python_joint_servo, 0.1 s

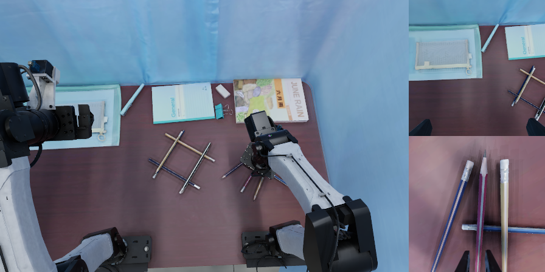R joints 13 81 45 -51 3 46, 224 -189 41, 6 -4 -100, -55 -83 0, 18. L joints 12 76 99 -84 7 10, 273 267 313, 50 -1 -87, -1 -100 1, 95. Camera 15 -13 867, 35 -2 -93, -4 -100 1
right.servo_j([0.223, 1.421, 0.794, -0.889, 0.054, 0.802])
right.gripper.move(0.018)
left.servo_j([0.213, 1.320, 1.719, -1.462, 0.125, 0.179])
left.gripper.move(0.095)

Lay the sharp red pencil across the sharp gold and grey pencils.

right.servo_j([0.215, 1.448, 0.760, -0.834, 0.054, 0.813])
